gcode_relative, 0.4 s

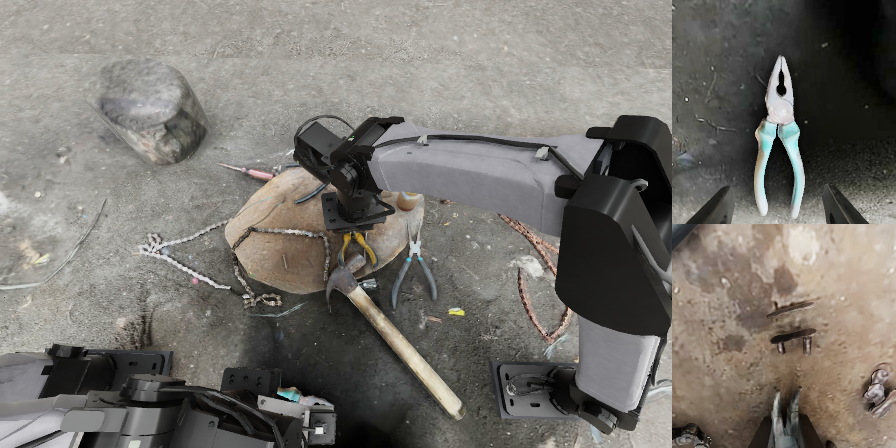R 275 -33 267, 8 2 -100, 18 -98 0, 15. L -31 80 304, -2 -24 -97, -100 3 1, 58. Camera 37 -12 808, 40 1 -92, 3 -100 0

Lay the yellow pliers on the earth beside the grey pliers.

T1 G91 G1 X-0.7 Y-0.9 Z24.6 A2.6 B-2.1 C0.0 S0.0
T2 G91 G1 X32.0 Y-4.0 Z23.3 A-3.4 B-0.6 C1.2 S58.7
